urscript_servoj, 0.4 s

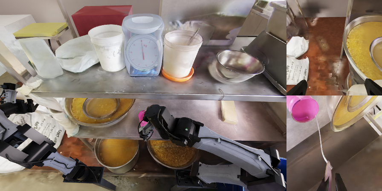R joints 64 66 69 -36 38 -116, 233 -57 322, 83 33 -45, 1 80 60, 10. L joints 64 90 96 -60 50 47, 273 584 324, 85 1 -53, 0 -100 -1, 92. Camera -117 -51 810, 67 4 -74, 4 -100 -3
servoj([1.1171, 1.1447, 1.1991, -0.6323, 0.6637, -2.0224]) # right
rq_move(226) # right
servoj([1.1201, 1.5637, 1.6733, -1.0396, 0.8770, 0.8198]) # left
rq_move(0) # left

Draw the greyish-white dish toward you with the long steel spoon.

servoj([1.1208, 1.1338, 1.2087, -0.6296, 0.6786, -2.0016]) # right
rq_move(255) # right
